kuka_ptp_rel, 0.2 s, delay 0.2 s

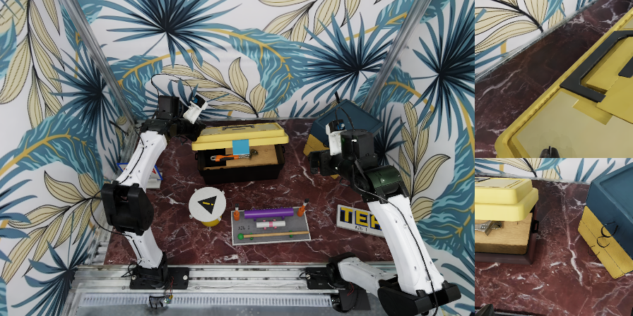R joints 15 63 84 -61 6 4, 291 -239 339, 74 12 -66, 16 -99 0, 93. L joints -9 104 100 -40 25 21, 482 158 259, 57 -52 -64, -66 -75 2, 0. Camera -146 11 974, 56 2 -83, 0 -100 -2

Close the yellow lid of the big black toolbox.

R: GRIP(93.6)
L: PTP_REL {A1 -0.88, A2 -2.32, A3 -5.28, A4 1.15, A5 -1.36, A6 -0.17}
